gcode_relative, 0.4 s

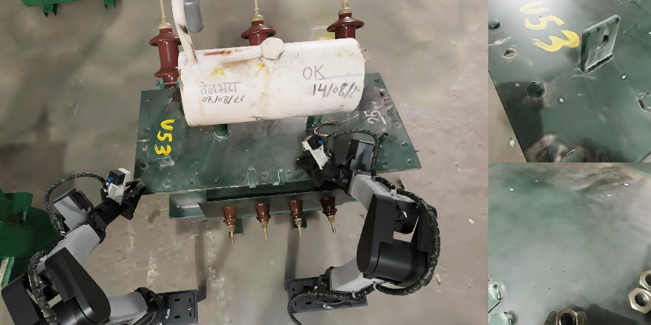R 372 -218 10, 56 62 -55, 67 -73 -15, 14. L 338 280 17, 71 -49 -50, -56 -83 1, 31. Camera 58 -22 803, 38 -2 -92, -10 -100 -1

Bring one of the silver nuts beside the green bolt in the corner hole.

T1 G91 G1 X-13.2 Y41.9 Z8.7 A0.1 B0.0 C1.4 S9.1
T2 G91 G1 X-3.8 Y0.9 Z5.5 A-5.3 B0.7 C1.0 S71.2
